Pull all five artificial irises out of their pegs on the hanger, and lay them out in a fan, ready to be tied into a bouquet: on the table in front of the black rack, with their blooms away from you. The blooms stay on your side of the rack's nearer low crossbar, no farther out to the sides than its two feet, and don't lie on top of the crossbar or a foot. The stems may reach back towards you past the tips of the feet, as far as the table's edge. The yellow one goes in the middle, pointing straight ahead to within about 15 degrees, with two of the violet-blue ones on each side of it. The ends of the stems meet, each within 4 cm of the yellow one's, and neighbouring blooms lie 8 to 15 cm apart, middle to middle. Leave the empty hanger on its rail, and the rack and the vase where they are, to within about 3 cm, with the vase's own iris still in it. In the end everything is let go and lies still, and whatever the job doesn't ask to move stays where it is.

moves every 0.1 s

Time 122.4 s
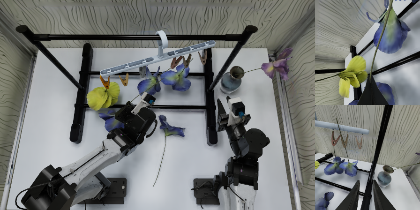C570 R555682322478513597597494523030 L471710328479554581563571469001

L506496479476528523500
L506495481480526518500
L504499485486518512500
L501502490491511507500
L500502494495506504500
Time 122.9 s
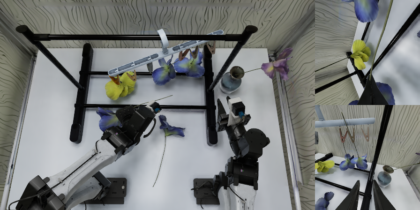C570 R555682322478513597597494523030 L473708322486567573538572442000

L501499498498504501500
L502496500
L502495501
L502495501
L501495501
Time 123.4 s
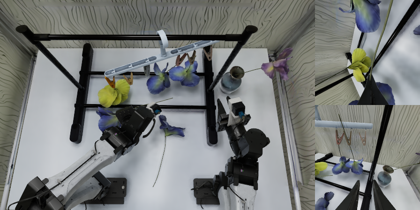C570 R555682322478513597597494523030 L473708322488568573536571440000

L501497501
L501498501
hold
hold
hold
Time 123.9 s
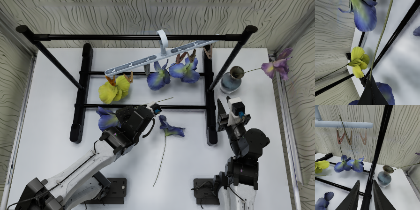C570 R555682322478513597597494523030 L473708322488567573536571440000

hold
L501502490491511506500
L502504479482522513500
L502504462470538521500
L502507448462551526500
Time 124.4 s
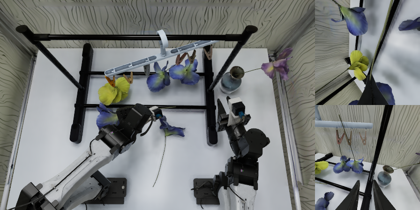C570 R555682322478513597597494523030 L474706319494574567521567428000

L500510440459558528500
L498513436458561527500
L497521437460564525500
L498527440462565523500
L498548448467557519500
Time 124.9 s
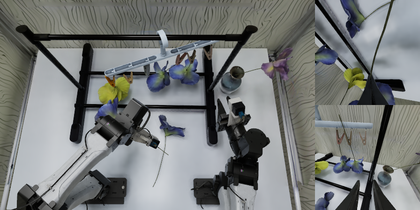C570 R555682322478513597597494523030 L476707303503596529444526422000

L498562457471549514500
L497569467478534510500
L496568474484522507500
L498554483490513503500
L499545488494507501500
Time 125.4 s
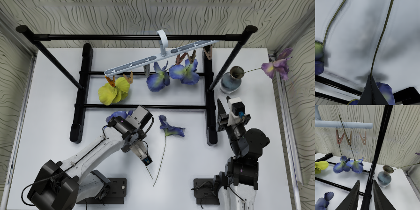C570 R555682322478513597597494523030 L475729295498600508419503442000

L498536489494505501500
L496532486494503501500
L496523485494502502500
L495516485494502502500
L495511485493502502500
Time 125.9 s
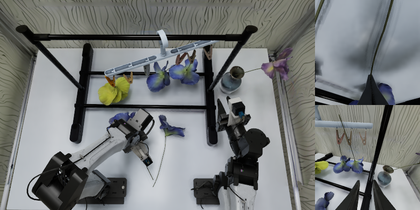C570 R555682322478513597597494523030 L476736296499600509418505443000

L493510484493501503500
L492510482492502503500
L492510482492502503500
L492509484493501503500
L494506488494501503500
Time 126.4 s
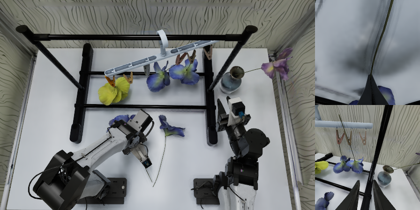C570 R555682322478513597597494523030 L475738293498600505417502444000

L496502492496500502500
L498501496
L499499498
hold
hold
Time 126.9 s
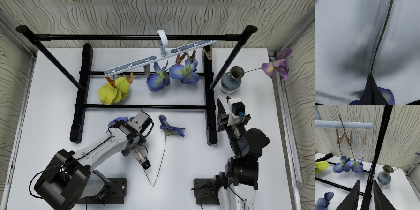C570 R555682322478513597597494523030 L474739291497600502417499444000

hold
hold
hold
L501499502
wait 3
L501500502501500500516
L501499502501500500516
L501499502501500500512
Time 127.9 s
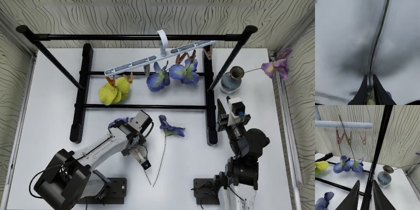C570 R555682322478513597597494523030 L474739291497600502417498444015

hold
hold
hold
L499486499500500501505
L497472496498500502505
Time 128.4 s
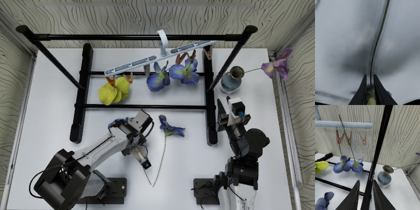C570 R555682322478513597597494523030 L474737292497600502417498444018

L503452505504493487505
L509438513510485473500
L505439519515476459500
L503446524517471451500
L499456527517469446500
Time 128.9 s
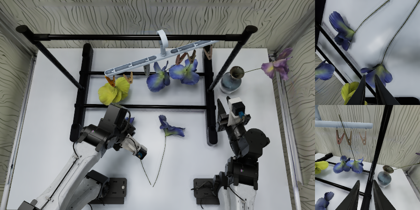C570 R555682322478513597597494523030 L474716299527593524437536431022

L499461529517470443500
L497455534519472440500
L495446539522474438500
L488446536521478440506
L483447532520482444506
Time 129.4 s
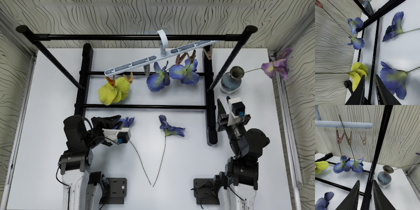C570 R555682322478513597597494523030 L464704311557547567520572433025

L481450525517489451500
L482451520515493457500
L484454516512497464500
L485458512510498468500
L487460512509499472500
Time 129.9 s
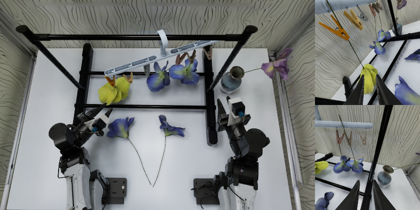C570 R555682322478513597597494523030 L455695320560511579564553444027

L489461512508499475500
L493470520506497479500
L496478527503495481500
L509479531505496489500
L519475534508498495500
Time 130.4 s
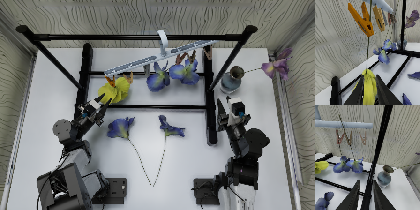C570 R555682322478513597597494523030 L456693330562501579575529441027

L519471531511497499500
L513477527509496500500
L507485521507495500500
L506488517506496500500
L502489511506496500500
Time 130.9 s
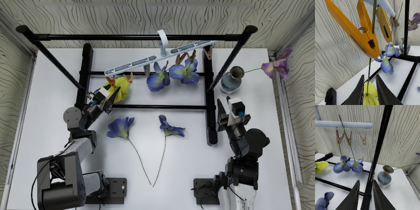C570 R555682322478513597597494523030 L463690339563498578575530441027

L499489507506497501500
L496488504506497501500
L497488503506497501500
L497490502506498501500
L497491501506498501500
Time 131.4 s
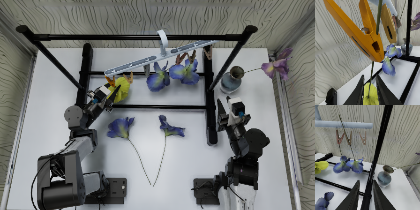C570 R555682322478513597597494523030 L463689340561497579576531442027

L498491500505498501500
L498493500504499501500
L499496500
L499497500
L500498500
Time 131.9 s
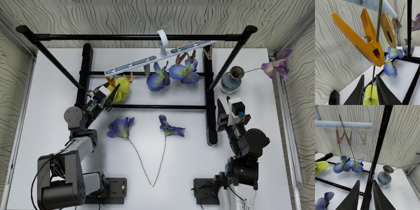C570 R555682322478513597597494523030 L463687340561494579576534444027

hold
hold
hold
L500500500500500500473
L500500500500500500473
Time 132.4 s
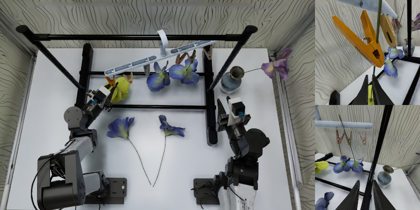C570 R555682322478513597597494523030 L463687340561494579576534445011

L500501500500500500490
hold
hold
hold
L501505500501500502499
L501509501503500504499
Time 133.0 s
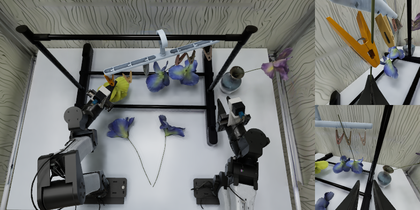C570 R555682322478513597597494523030 L463687340561494579576535445002

L503522503508499512499
L504533503512499518499
L508538501514499526499
L509536497517499532499
L510523492517500531499
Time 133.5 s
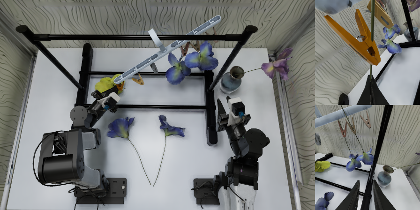C570 R555682322478513597597494523030 L465697342562497579564561453001

L511519490514501528499
L508517491507501519499
L505513493502500512499
L502508495500500506499
L501506495499500503499
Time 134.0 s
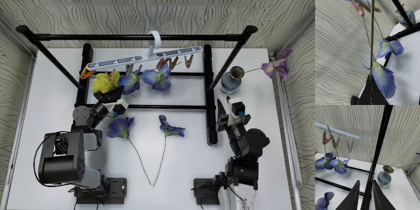C570 R555682322478513597597494523030 L467699341562501578549577460001

L502506495
L502506495
L502505495
L501502497
hold
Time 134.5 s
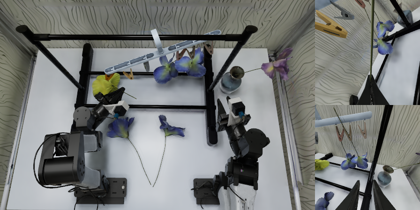C570 R555682322478513597597494523030 L467701340562503578548577458001

hold
hold
hold
hold
L505508495500501510499
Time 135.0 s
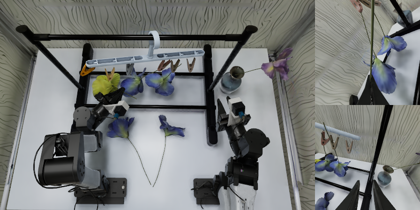C570 R555682322478513597597494523030 L467701340562504578548577458001

L510516490501502521499
L516523480499505531499
L518531473495507537499
L517535467490508539499
L515537464487509539499
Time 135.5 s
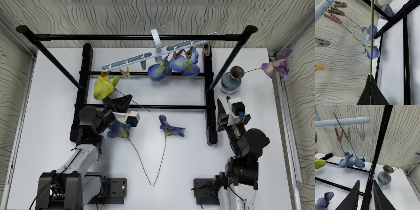C570 R555682322478513597597494523030 L475702331564523574514590460001

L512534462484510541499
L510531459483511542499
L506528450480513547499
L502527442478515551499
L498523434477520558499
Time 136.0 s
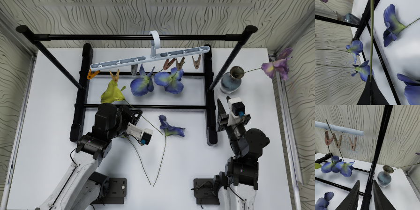C570 R555682322478513597597494523030 L485705315555563556460578451001

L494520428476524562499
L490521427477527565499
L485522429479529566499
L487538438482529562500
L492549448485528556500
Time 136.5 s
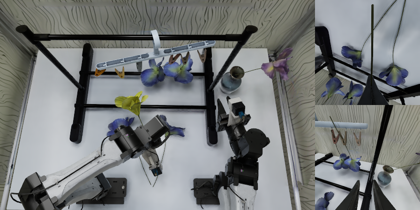C570 R555682322478513597597494523030 L494712289510597521406516471000

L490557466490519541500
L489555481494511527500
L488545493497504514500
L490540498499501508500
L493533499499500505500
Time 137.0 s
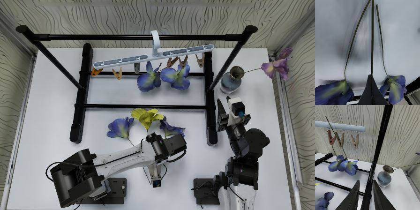C570 R555682322478513597597494523030 L491732282483598514402485485000

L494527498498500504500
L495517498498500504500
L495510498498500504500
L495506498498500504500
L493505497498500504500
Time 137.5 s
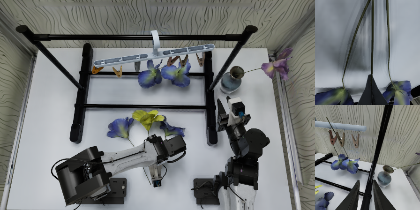C570 R555682322478513597597494523030 L492737283484598515402486485000

L492505496497500505500
L492504496497500504500
L493502497498500504500
L494500497498500503500
L495500497
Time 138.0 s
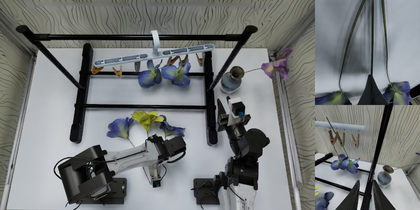C570 R555682322478513597597494523030 L490738282480597513403483485000

L497500498
hold
hold
hold
hold
hold
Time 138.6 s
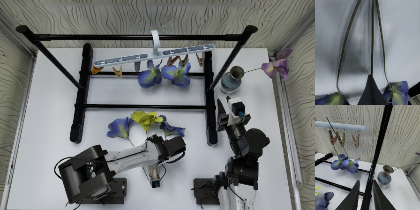C570 R555682322478513597597494523030 L489738282479597513403481485000

L501500500500500499516
L501500500500500499516
L501500500500500499512
hold
hold
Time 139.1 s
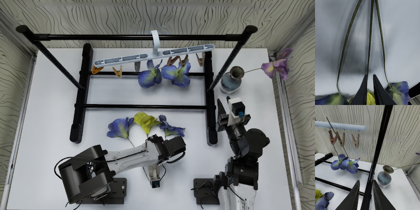C570 R555682322478513597597494523030 L489738281479597512403481485015

hold
L499490500500500500500
L497480499500500501500
R490498506505498501500 L499460499500495497506
R480497511511496501500 L504442501502490491506
R467497516517495502500 L505431511506475474509
R463494519520496504500 L501429520508461461506
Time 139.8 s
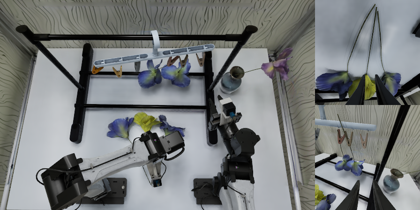C570 R548684324472508596595493529030 L491724282488598513403491479023

R465489520521498505500 L493437527508451452507
R470482521522500506500 L493447529507448448500
R474480524521502507500 L491458530505448446500
R474479526520503507500 L494459535505449443500
R475482536516503506500 L492454540507449439500
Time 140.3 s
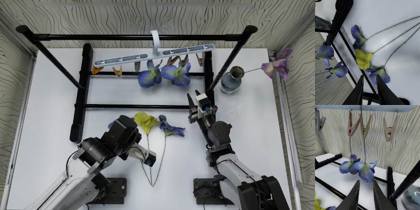C570 R530696334463502593593492537030 L480704294536585538458551425029

R476480546513503506500 L490449544509451436500
R481467550513503506500 L484446545510453434500
R485468545511502505500 L479442546511455432500
R489475534508502504500 L471442544511459432500
R491486528504501503500 L465442541512462432500
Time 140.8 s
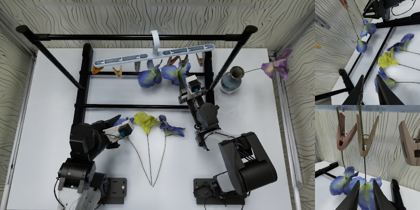C570 R522690351465491593594492534030 L466694308545546576555553435029

R492494522 L466448533512470441500
R493495519 L470454526512477451500
R494497514 L484459516511488467500
R496502509 L494464509511495481500
R497506506 L501469505511499490500
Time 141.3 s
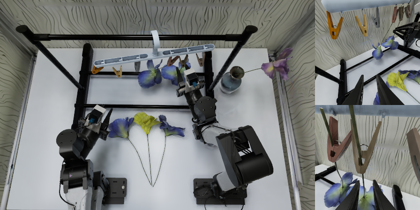C570 R521687356466488593594492534030 L457687316539523589588521457029

R497506505 L501476504509500495500
R498506505 L500480503508499497500
R498506505 L500482503508500498500
R498505504 L499484502507499499500
R498503502 L499487502506500500500
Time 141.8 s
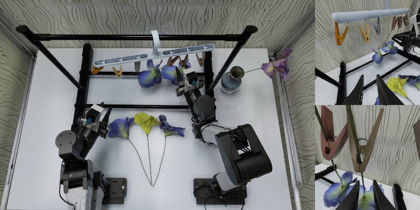C570 R520688357466490593594493534030 L457683316540517590588519458029

L499492501504499501500
L499496501
hold
hold
L498501500
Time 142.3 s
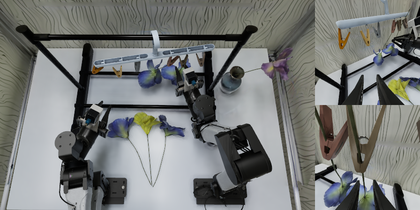C570 R520688357466490593594493534030 L457681316539514591589521459029

hold
hold
hold
hold
R500499500501500500470
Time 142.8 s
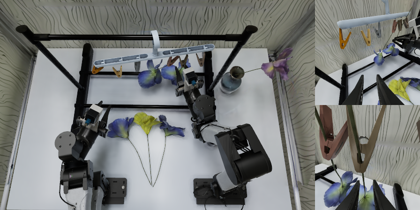C570 R520688357466490593594493534021 L457681316538515591589521459029

R500499500501500500470
R500499500501500500488
hold
hold
hold
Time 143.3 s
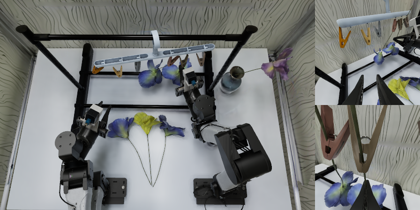C570 R520688357466490593594493534002 L457682316538515591589521459029

R500503500
R500507500502500500499
R498519501
R497530501500500498499
R501538491496500487499
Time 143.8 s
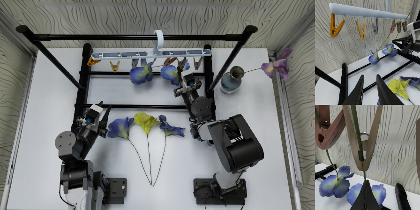C570 R519694358465489593594492534001 L457682316538515591589521459029

R506541482494500477499
R507532471494499467499
R506524467494498461499
R503509466496496460499
R499505465496494460499
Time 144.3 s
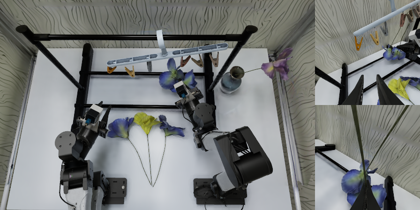C570 R520700349463505593585461536001 L457682316538515591589521459029

R497509469494494466499
R498514473493496470499
R501521481492498479499
R503524487492499486499
R505522492493500491499
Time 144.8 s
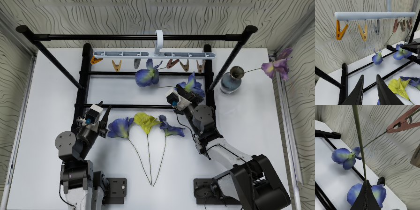C570 R519699342461516591570441540001 L457682316538515591589521459029

R504516493495500494499
R504511494497500496499
R504509494498500497499
R503506495
R502501497
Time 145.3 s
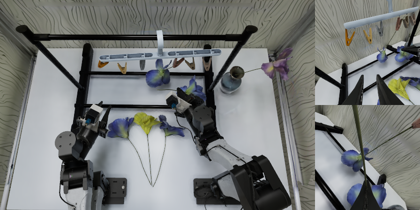C570 R520703340462521590567439542001 L457682316538515591589521459029

R501498499
hold
hold
hold
hold
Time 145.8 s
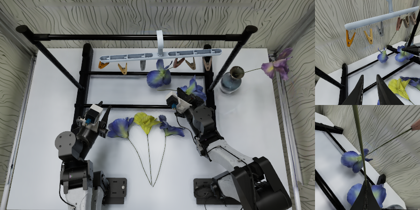C570 R520702340462520590567439542001 L457682316538515591589521459029

hold
R500507492496498490499
R500513483492496480499
R500518467487491466499
R499523457482487457499
